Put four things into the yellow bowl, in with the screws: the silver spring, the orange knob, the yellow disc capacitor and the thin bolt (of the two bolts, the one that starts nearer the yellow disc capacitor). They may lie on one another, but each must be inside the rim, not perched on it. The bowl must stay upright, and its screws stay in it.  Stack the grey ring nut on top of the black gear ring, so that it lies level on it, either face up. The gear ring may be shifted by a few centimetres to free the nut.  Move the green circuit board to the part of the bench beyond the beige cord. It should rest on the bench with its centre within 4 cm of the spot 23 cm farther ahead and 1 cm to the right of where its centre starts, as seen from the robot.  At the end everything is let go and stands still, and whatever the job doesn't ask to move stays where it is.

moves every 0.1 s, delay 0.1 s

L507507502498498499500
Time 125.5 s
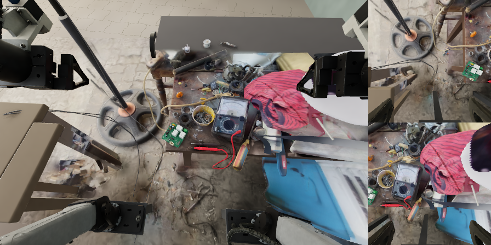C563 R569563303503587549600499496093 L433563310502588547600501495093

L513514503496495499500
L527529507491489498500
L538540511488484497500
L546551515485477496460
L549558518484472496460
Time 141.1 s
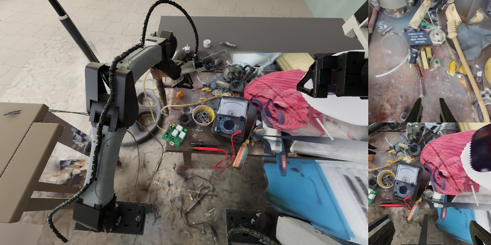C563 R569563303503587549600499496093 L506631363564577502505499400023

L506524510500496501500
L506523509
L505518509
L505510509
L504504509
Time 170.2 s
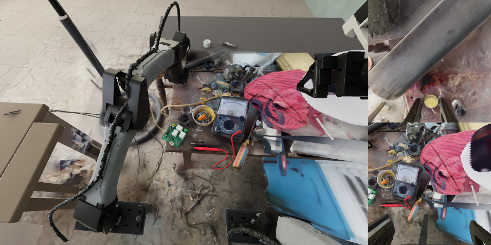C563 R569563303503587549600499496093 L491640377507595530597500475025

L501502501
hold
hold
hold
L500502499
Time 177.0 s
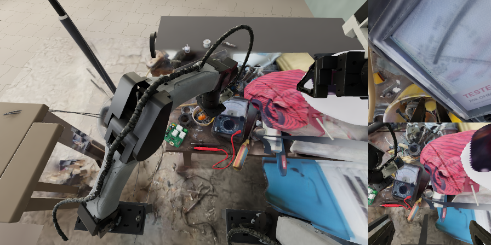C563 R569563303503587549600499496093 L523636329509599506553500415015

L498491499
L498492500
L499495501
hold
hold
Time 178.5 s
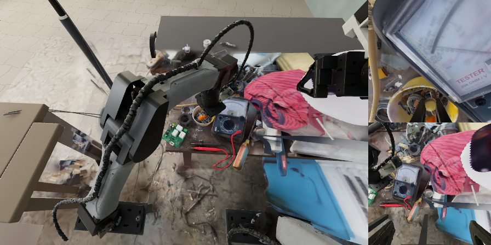C563 R569563303503587549600499496093 L522633329510599506553500415015

L500502500
L500502500
L500502500500500500514
L500502500500500500508
L500502500500500500506
L500501500
L500492500
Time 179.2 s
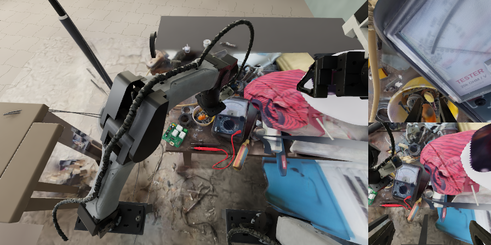C563 R569563303503587549600499496093 L522633329510599506553500415023

L499482500
L494470496500499500500
L487463491500497500500
L470472479502490498500
L457479470504484496500
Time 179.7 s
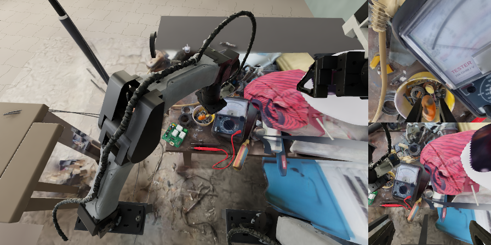C563 R569563303503587549600499496093 L521627328511599507553500416023

L444492462506477494540
L444499466510473491540
L452504473512473490521
L459504480513475490500
L473501491512480491500
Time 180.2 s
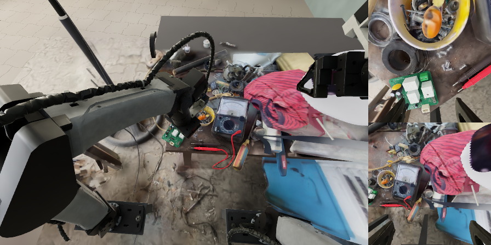C563 R569563303503587549600499496093 L497626308512599512573499432062

L481501496510484493500
L489499502508488495500
L491501501506491497500
L494500502504494498500
L496500502503496499500
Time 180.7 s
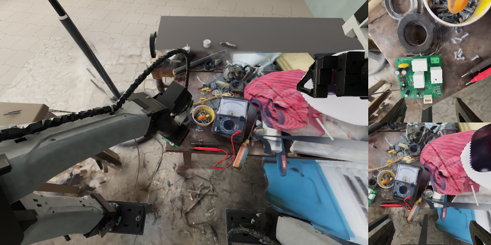C563 R569563303503587549600499496093 L490627305516596522583499444062

L497499502503497500500
L497499502502498500500
L497500501
L497500500
L497500500
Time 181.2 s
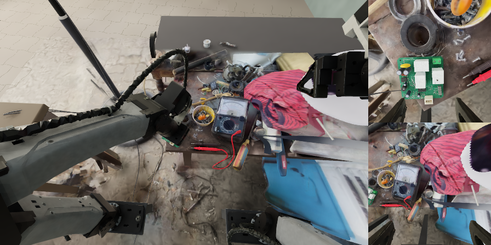C563 R569563303503587549600499496093 L490627305516596523584499446062

L498499500
hold
hold
hold
hold
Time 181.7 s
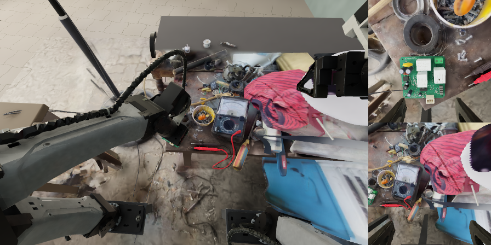C563 R569563303503587549600499496093 L489627305515596525584500446062

L501508501
L503516503500499500500
L505524504
L507530506
L507528505
L506522505
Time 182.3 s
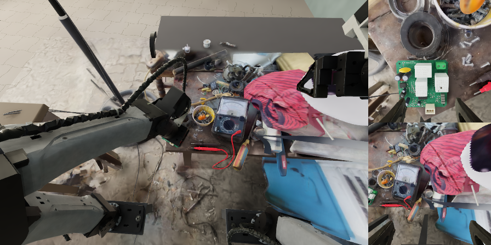C563 R569563303503587549600499496093 L490633306515596525585500448062

L506515504
L505512503
L503511501
L501510499
L500509498
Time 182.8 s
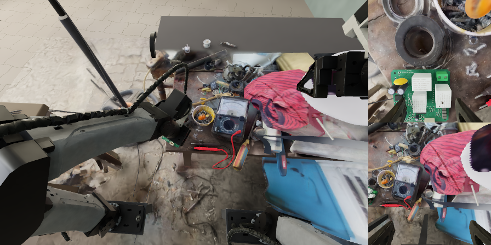C563 R569563303503587549600499496093 L491636308516595527585500448062

L500509497
L500509497
L500508497
L500505498
hold
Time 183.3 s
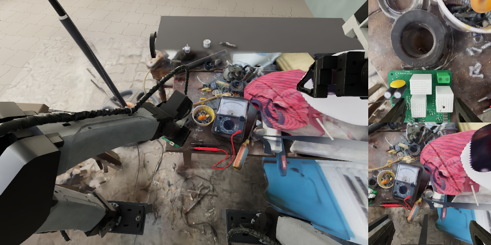C563 R569563303503587549600499496093 L491638308515596525585500448062

hold
hold
L500500500500500500460
L500500499500500500460
L500500499500500500460
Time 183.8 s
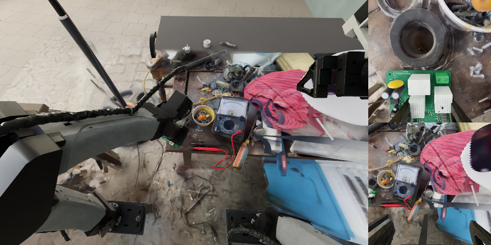C563 R569563303503587549600499496093 L491638308515596525585500448046

L500500500500500500460
L500500500500500500460
L498491497
L496482495
L495474493
L495467493
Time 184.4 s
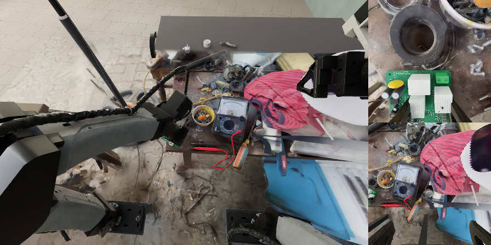C563 R569563303503587549600499496093 L490637307514596524585500448046

L497467496
L500471499
L502478501
L503483502
L503485504503500498490
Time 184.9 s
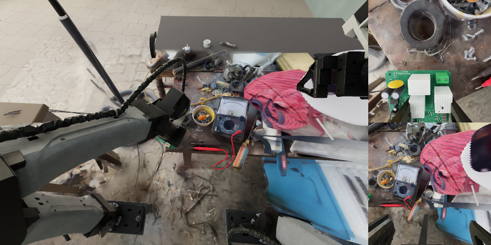C563 R569563303503587549600499496093 L488632304513597522585501448046

L504484505503500498490
L505484506504500497490
L505486506503500497490
L504491504502500498490
L502497501
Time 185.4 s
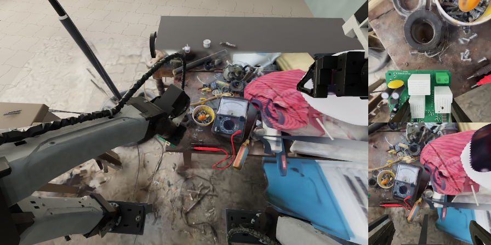C563 R569563303503587549600499496093 L489628305515596525585500448046

hold
hold
hold
hold
L501497510
L502493520
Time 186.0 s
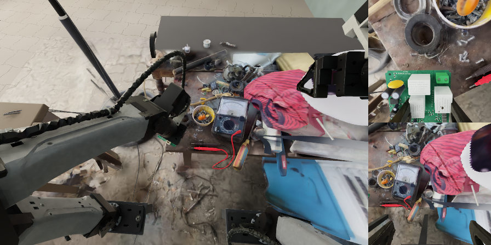C563 R569563303503587549600499496093 L489627305515596525585500448046

L504489543
L504491560
L503498571
L503503572497503502490
L504508571496504502490
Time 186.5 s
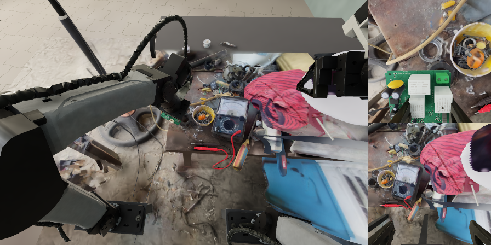C563 R569563303503587549600499496093 L492621328515595529587501451046

L503510570496504502490
L502516562496504501490
L500523552495503501490
L498535532494503502490
L498544518494503502490
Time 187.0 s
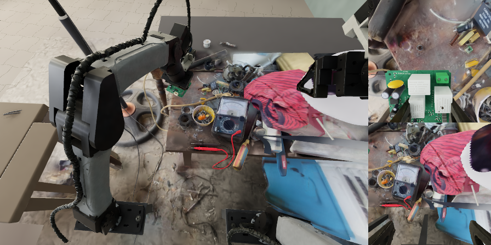C563 R569563303503587549600499496093 L495622358515594530587502450046

L497545504494503501490
L498540501496503500490
L498530503498502499490
L497527503
L497524502
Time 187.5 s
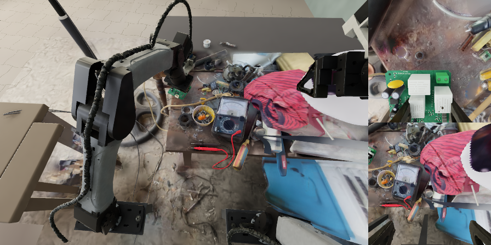C563 R569563303503587549600499496093 L495632360514595527586502449046

L496523500497501500490
L496521498497501500490
L496520498497501500490
L496520498497501500490
L496519498497501500490
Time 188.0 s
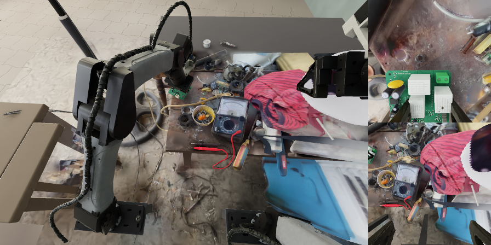C563 R569563303503587549600499496093 L495633361515595527586502449046

L496517498497501500490
L497512499
L499505499
hold
L501498500
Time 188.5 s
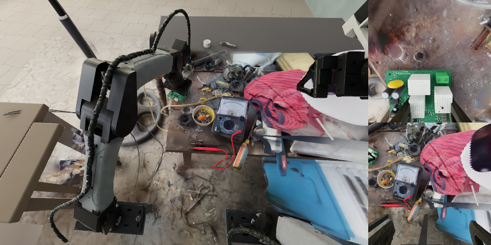C563 R569563303503587549600499496093 L494638360515596524586500448046

L501498500
L500498500
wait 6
L500498500500500500514
L500498500500500500513
L500498500500500500512
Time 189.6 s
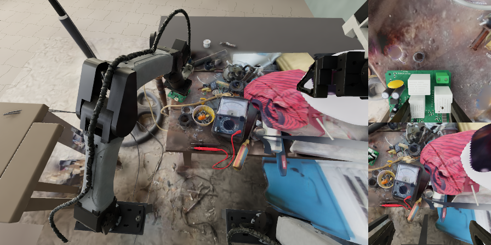C563 R569563303503587549600499496093 L494638360515596525585500448051

L500498500
L500488500
L500478500
L501461498
L502444497
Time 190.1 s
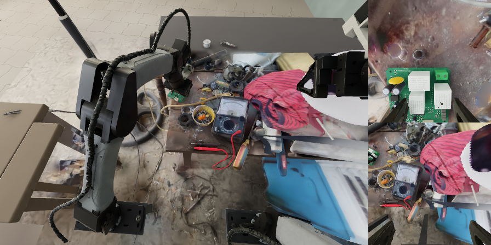C563 R569563303503587549600499496093 L494637360514596523585500448057

L502447482499505502500
L503455467497509503500
L502477444493515506500
L506496426490520509500
L507508421489521510511
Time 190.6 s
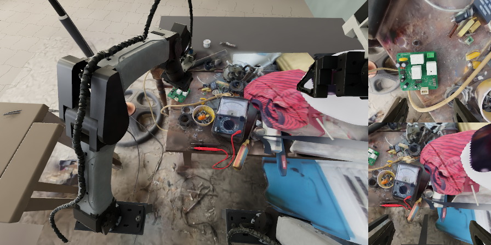C563 R569563303503587549600499496093 L494623351514597520581501442057

L507509429491520509511
L504503450494516506506
L501498465497512504500
L500495479499508503500
L499496484499505503500
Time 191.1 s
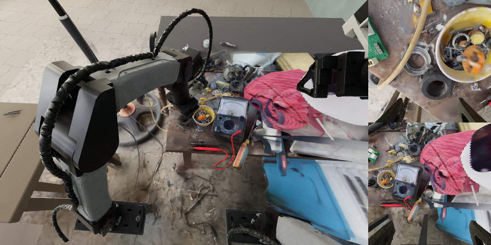C563 R569563303503587549600499496093 L497627327508599506566499425068

L500495491500503502500
L500496493
L499495495
L498494496
L499494496
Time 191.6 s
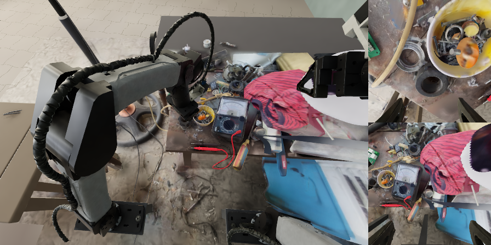C563 R569563303503587549600499496093 L497628325508600505564499423068

L499494496
L499495497
L499497497
L498500498
L498501499
hold
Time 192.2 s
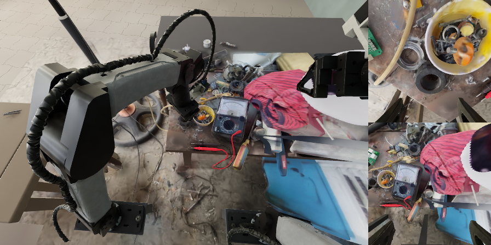C563 R569563303503587549600499496093 L497626325508600506564500423068

hold
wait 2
L500509500
L501517500
L501524501
L504528504
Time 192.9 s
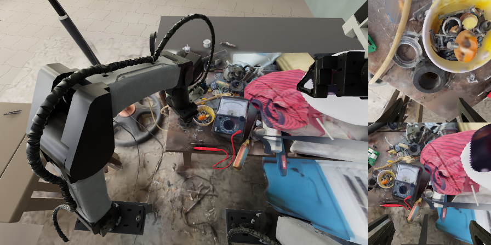C563 R569563303503587549600499496093 L496628323506600504563499423068

L505526506
L505526506
L505523505
L504521504
L503518502
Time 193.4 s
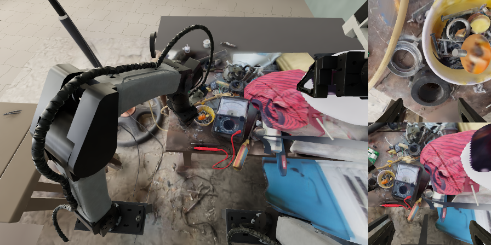C563 R569563303503587549600499496093 L497633324508600506563500423068

L502516501
L501515500
L501515500
L500515499
L500513499
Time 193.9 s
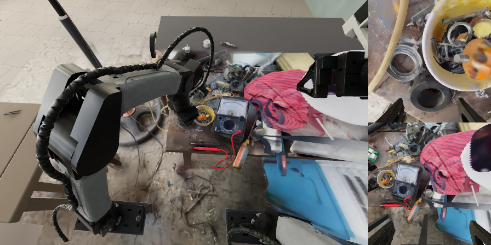C563 R569563303503587549600499496093 L498635325508599506563500423068

L500507500
hold
hold
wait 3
L501499501500500500495
L501499500500500500495
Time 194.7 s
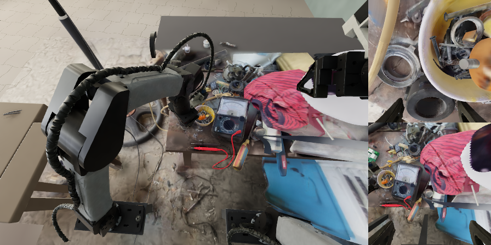C563 R569563303503587549600499496093 L497638324507600505563499423067

L501499500500500500495
L501499501500500500495
L500499501500500500495
L500499501500500500495
L500499500500500500495
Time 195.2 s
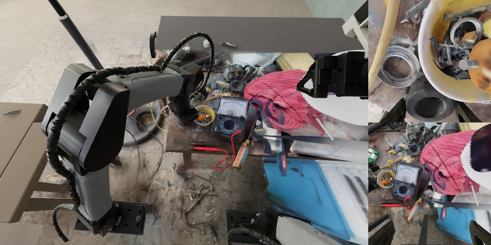C563 R569563303503587549600499496093 L498638324507600505563499422061

L500499501500500500495
L500496501500500500508
L500492501
L500491500
L499491499
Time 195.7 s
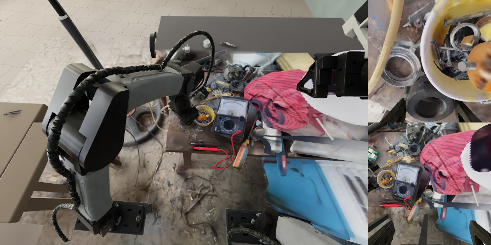C563 R569563303503587549600499496093 L498637325507600505563500422061

L499493498
L499495499
L499495499
L500495500
L500495500
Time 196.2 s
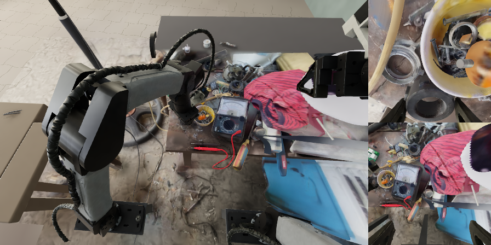C563 R569563303503587549600499496093 L498636325507600504563499422061

L500495500
L500495501
L500495501
L501495501
L501495501
L501496501
L501496501
L501497501
hold
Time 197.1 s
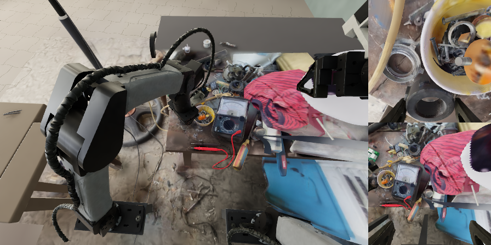C563 R569563303503587549600499496093 L498635325507600505563499422061

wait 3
L494496497
L488492494
L482492491
L479496487
L479506489
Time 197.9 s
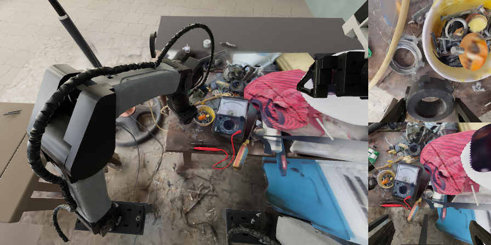C563 R569563303503587549600499496093 L496631324508599507563501422061

L481514490
L487520493
L492521496
L495517499
L496515500
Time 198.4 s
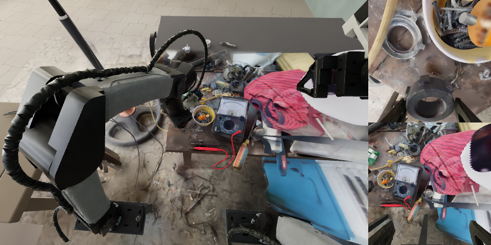C563 R569563303503587549600499496093 L492634321506600506563500422061

L495514499
L495513498
L494512497
L494512497
L494512497
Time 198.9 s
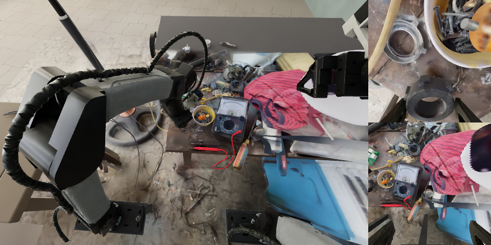C563 R569563303503587549600499496093 L492634321507599507563501422061

L493512496
L494511496
L496510497
L499507498
L500506499
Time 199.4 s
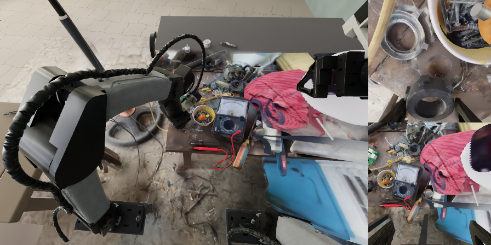C563 R569563303503587549600499496093 L491636321507600506563501422061

L500504498
L500502499
hold
hold
hold
L500500499500500500515
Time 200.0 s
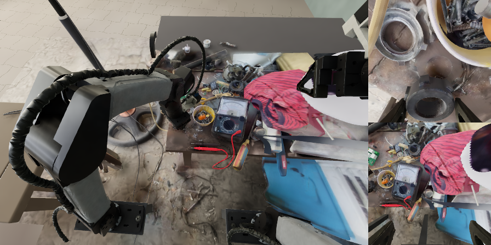C563 R569563303503587549600499496093 L491637321506600505563500422061

L500499500500500500515
L500499500500500500509
hold
L500489500
L500480500
L502471505502496499500
